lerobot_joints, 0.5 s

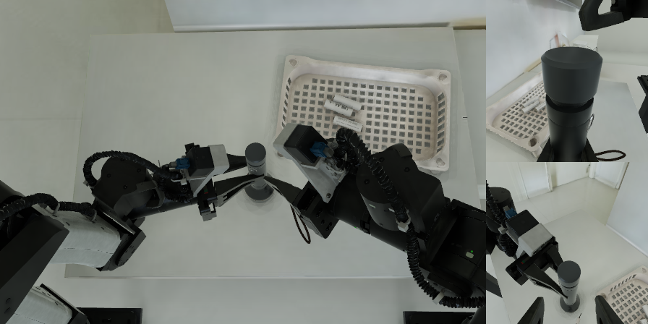R joints 55 60 43 -9 0 -1, 203 -15 224, 51 74 -44, 83 -56 2, 46. L joints -34 96 16 76 41 4, 229 25 131, 27 -96 -6, -96 -27 -3, 21. Camera 1 4 853, 31 5 -95, 1 -100 -5
{"right_j1.pos": 55.4, "right_j2.pos": 60.0, "right_j3.pos": 43.1, "right_j4.pos": -9.1, "right_j5.pos": -0.2, "right_j6.pos": -1.1, "right_grip.pos": 49, "left_j1.pos": -33.7, "left_j2.pos": 96.0, "left_j3.pos": 15.6, "left_j4.pos": 76.1, "left_j5.pos": 40.7, "left_j6.pos": 4.4, "left_grip.pos": 22}

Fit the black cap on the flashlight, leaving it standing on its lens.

{"right_j1.pos": 55.3, "right_j2.pos": 59.9, "right_j3.pos": 44.0, "right_j4.pos": -8.8, "right_j5.pos": -0.3, "right_j6.pos": -1.1, "right_grip.pos": 49, "left_j1.pos": -33.3, "left_j2.pos": 95.6, "left_j3.pos": 16.0, "left_j4.pos": 74.3, "left_j5.pos": 41.2, "left_j6.pos": 4.1, "left_grip.pos": 0}
